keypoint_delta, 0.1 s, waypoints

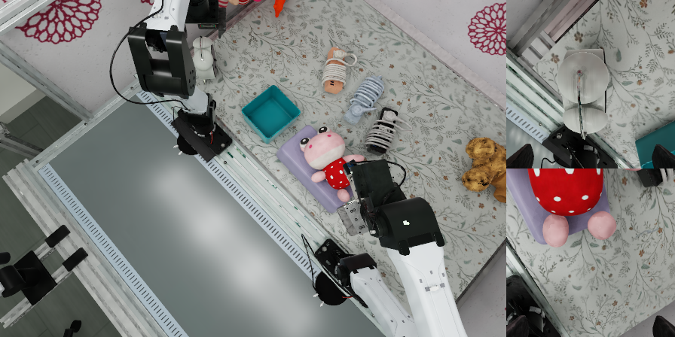R 274 671 81, 28 94 22, 86 -35 39, 91. L -141 676 565, -4 100 5, 100 4 3, 91. Camera 863, 0 97 25, 100 0 0

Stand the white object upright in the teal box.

R500500500496502498503498502 L495509492508498491499502488
